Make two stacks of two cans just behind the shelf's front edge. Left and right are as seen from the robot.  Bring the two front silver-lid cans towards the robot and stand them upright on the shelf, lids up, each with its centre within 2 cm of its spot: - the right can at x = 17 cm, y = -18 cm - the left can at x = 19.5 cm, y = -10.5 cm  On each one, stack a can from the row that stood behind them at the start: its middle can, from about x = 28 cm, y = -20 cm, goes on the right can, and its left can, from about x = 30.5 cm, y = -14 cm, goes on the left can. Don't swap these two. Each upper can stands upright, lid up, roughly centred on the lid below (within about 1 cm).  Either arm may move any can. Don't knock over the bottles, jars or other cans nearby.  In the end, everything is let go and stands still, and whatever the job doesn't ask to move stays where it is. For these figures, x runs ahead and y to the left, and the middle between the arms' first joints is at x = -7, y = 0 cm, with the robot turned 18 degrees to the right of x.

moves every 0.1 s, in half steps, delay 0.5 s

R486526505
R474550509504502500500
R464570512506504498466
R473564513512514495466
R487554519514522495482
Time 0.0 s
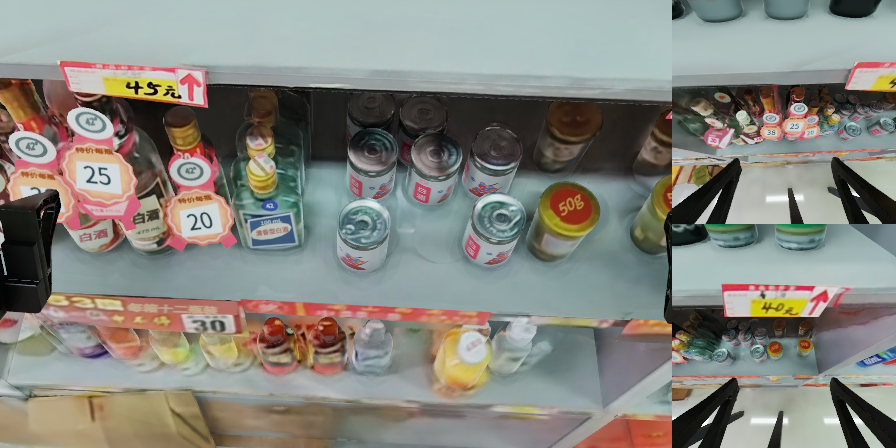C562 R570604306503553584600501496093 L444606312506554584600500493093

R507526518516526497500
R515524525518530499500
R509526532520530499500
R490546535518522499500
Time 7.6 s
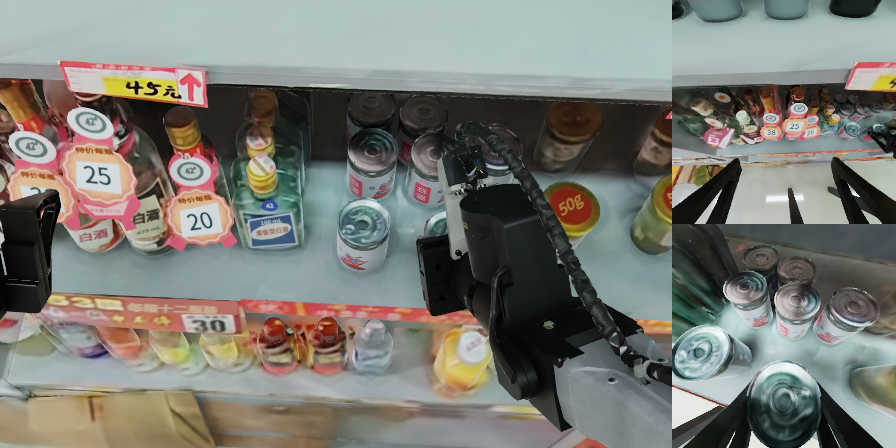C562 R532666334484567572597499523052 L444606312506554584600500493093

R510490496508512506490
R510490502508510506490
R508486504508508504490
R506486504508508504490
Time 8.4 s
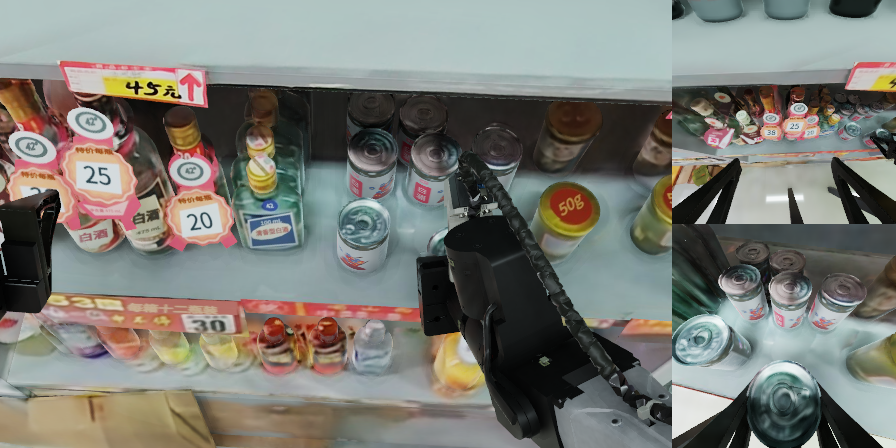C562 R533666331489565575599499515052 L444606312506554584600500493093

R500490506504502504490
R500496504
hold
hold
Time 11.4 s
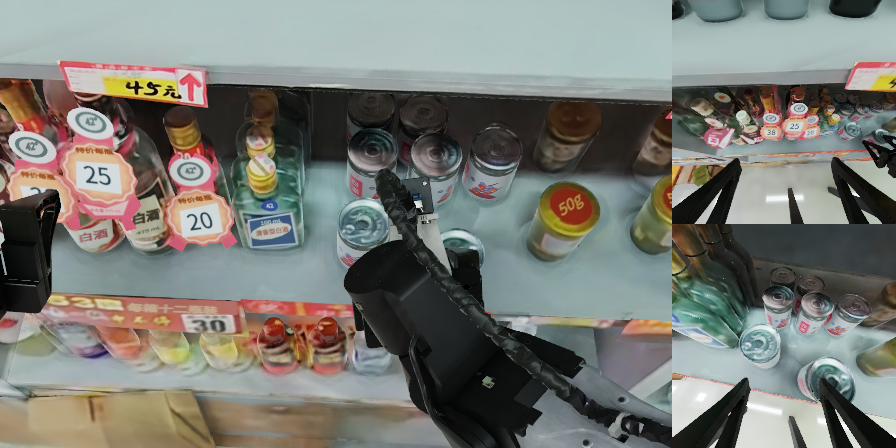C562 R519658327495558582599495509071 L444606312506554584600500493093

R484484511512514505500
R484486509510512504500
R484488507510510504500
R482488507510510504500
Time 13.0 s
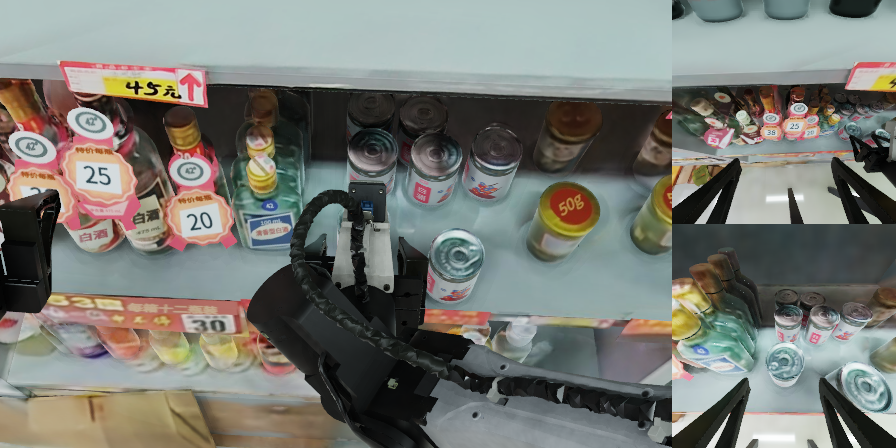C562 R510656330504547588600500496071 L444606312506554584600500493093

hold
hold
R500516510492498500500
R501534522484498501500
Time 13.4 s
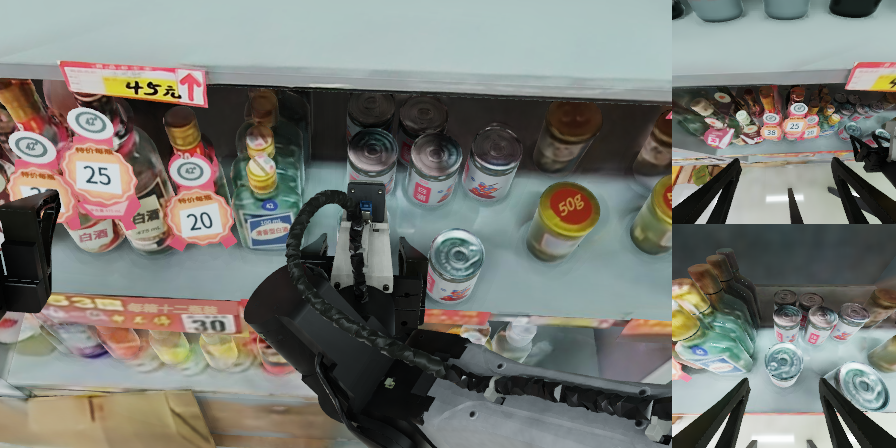C562 R511657329505548588600499495071 L444606312506554584600500493093

R499550532474498501500
R500558538470496501500
R496556534470494503500
R493552528470492503500
R491544518474492503500
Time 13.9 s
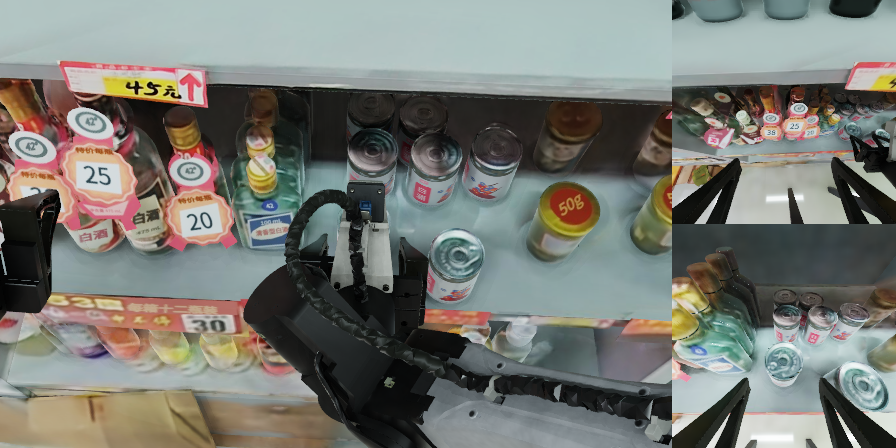C562 R511658330505549587600499495071 L444606312506554584600500493093

R491536512478492503500
R494526504484492501460
R496520500488492501460
R498516498492494500460
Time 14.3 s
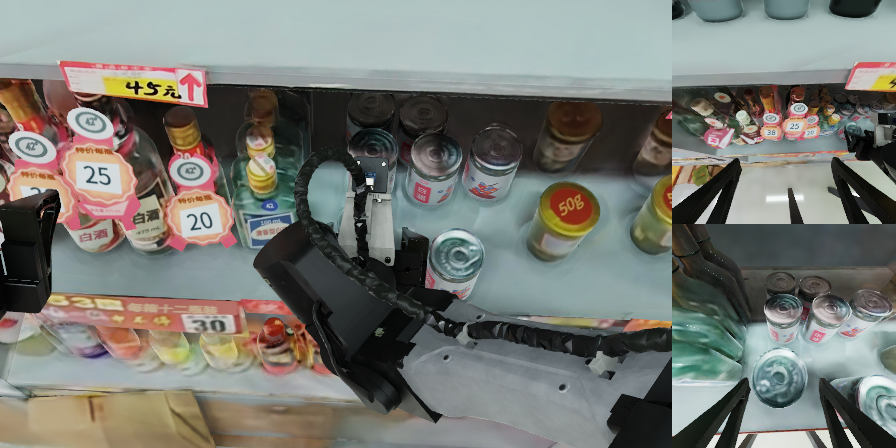C562 R512665337507560580600498492071 L444606312506554584600500493093

R500514496492494500460
R500516496492494498460
R500514496494494498460
R500498492494496498490
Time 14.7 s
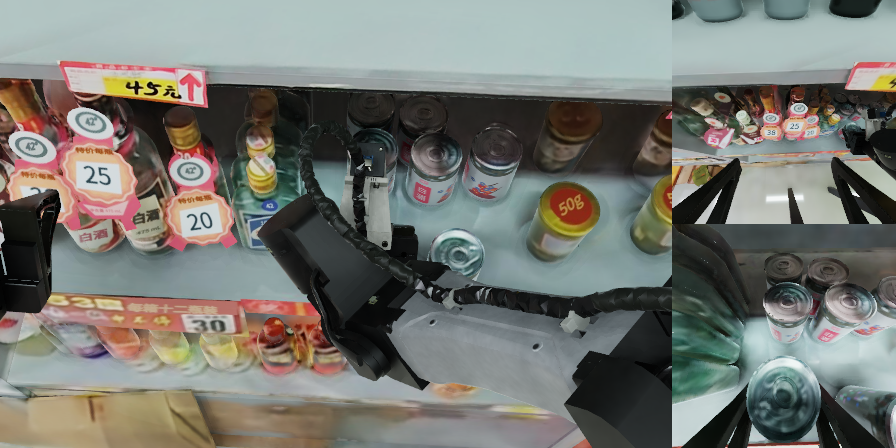C562 R511668339505565576600499494051 L444606312506554584600500493093

R501480488494496500490
R503480478498498500490
R505482472502498502490
R507484474506500504490
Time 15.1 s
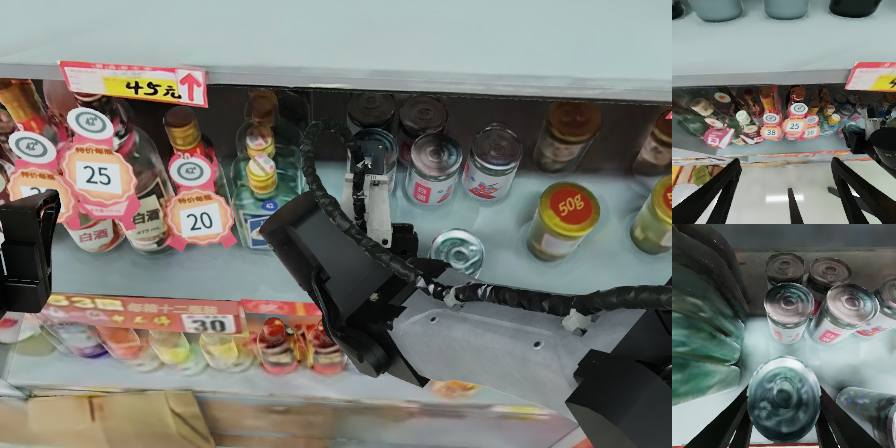C562 R511668339505566575600499494051 L444606312506554584600500493093

R507484476510502506490
R505482480512504507490
R505482482512504507490
R505482484514504507490
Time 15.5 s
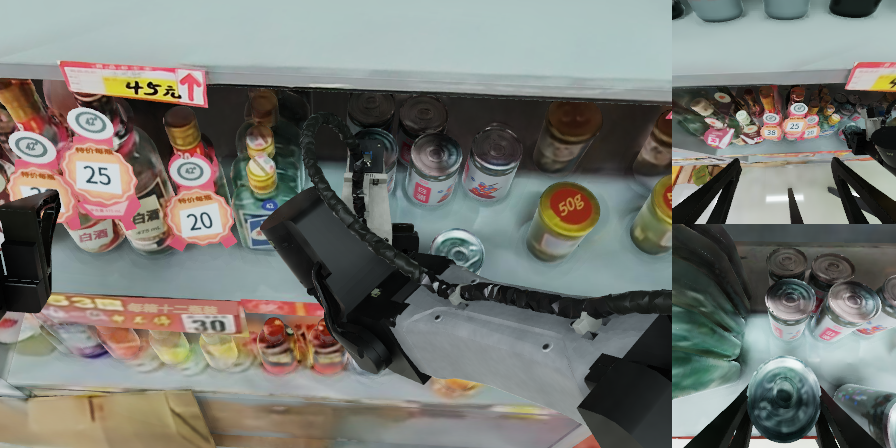C562 R511667337504568573600498496051 L444606312506554584600500493093

R505482488512506505490
R506482494512506505490
R506482500510506506490
R508482502510506504490
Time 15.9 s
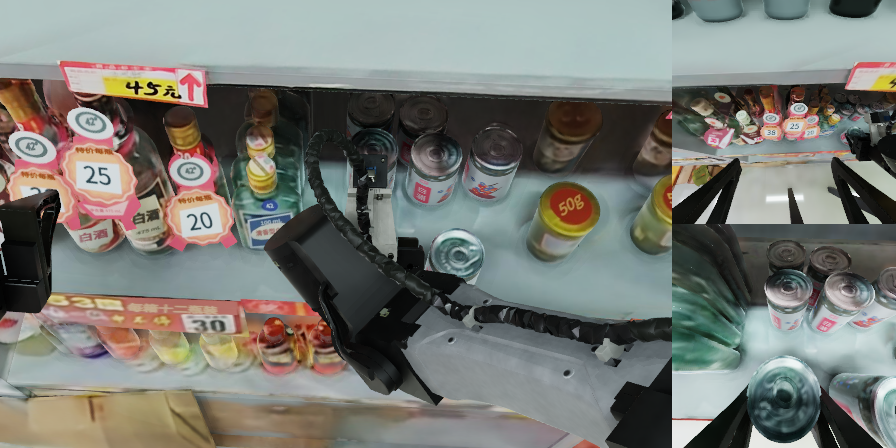C562 R512668333502568574600499498052 L444606312506554584600500493093

R506482502510506504490
R506482502510506504490
R504482502510506504490
R502482504508504504490
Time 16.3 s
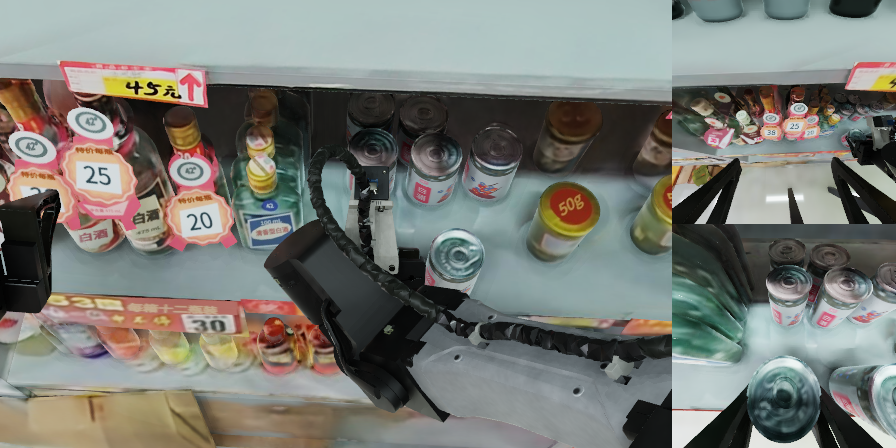C562 R512668332501567574600500498052 L444606312506554584600500493093

R498484506508502504490
R498490506
R498498504
hold
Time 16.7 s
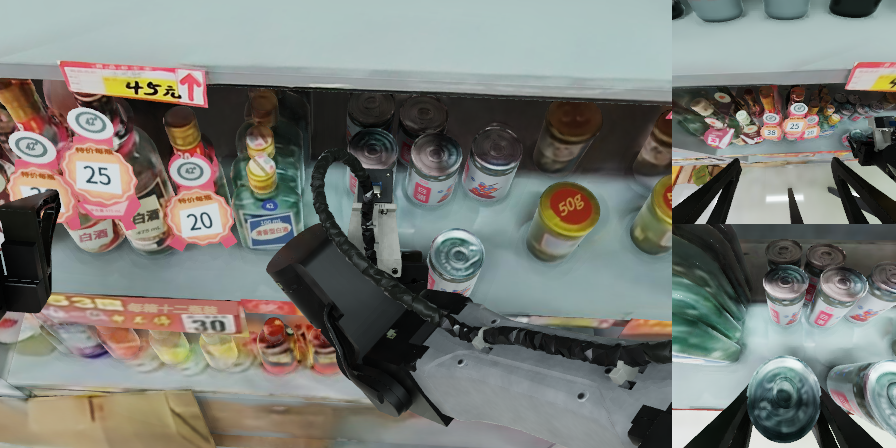C562 R513667331502566576600500497052 L444606312506554584600500493093

hold
hold
hold
hold
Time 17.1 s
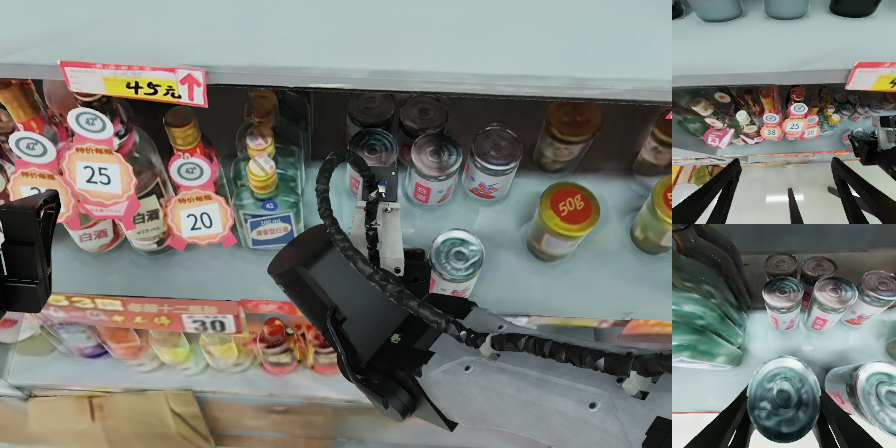C562 R513665332502563578600502496052 L444606312506554584600500493093

hold
hold
hold
R502512498496500496490
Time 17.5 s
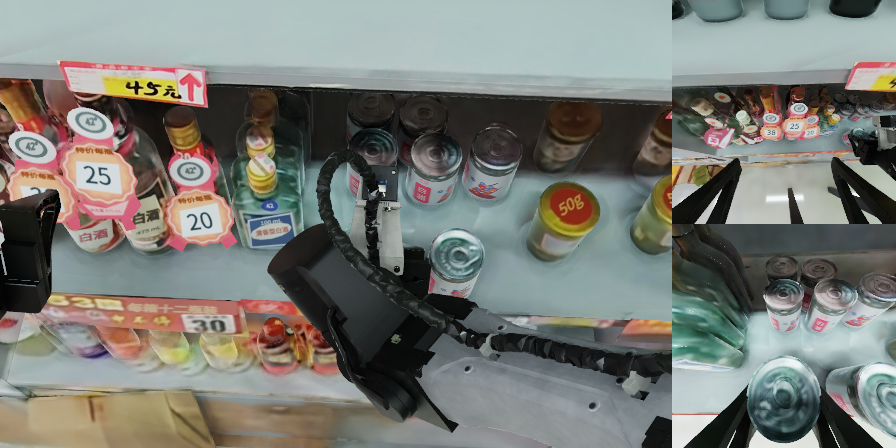C562 R512665332502563578600502496052 L444606312506554584600500493093

R504522496494500494490
R506532494492500490490
R506538494489500488490
R504530494492500492521
R504520496494500494521
R504520494492500494519
R504516494494500496500
R504514494494500496500
R504514494494500496500
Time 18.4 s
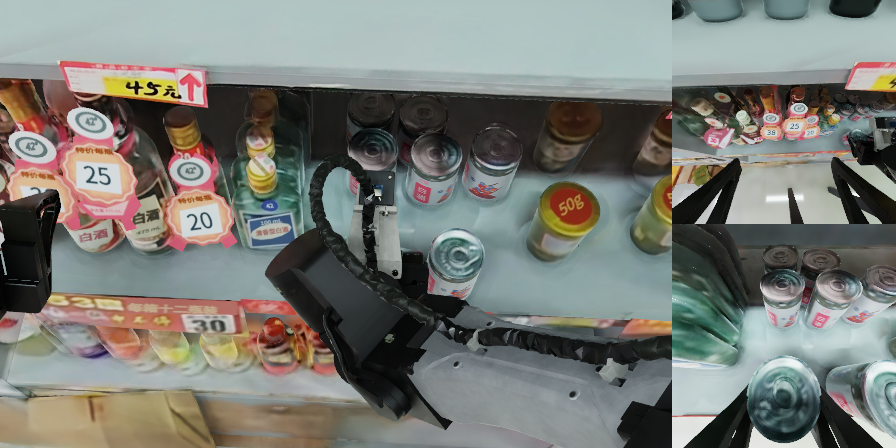C562 R513668332504564577600500495052 L444606312506554584600500493093

R502492494
R502466496500500498500
R498430498504500502500
R494398502510500506500
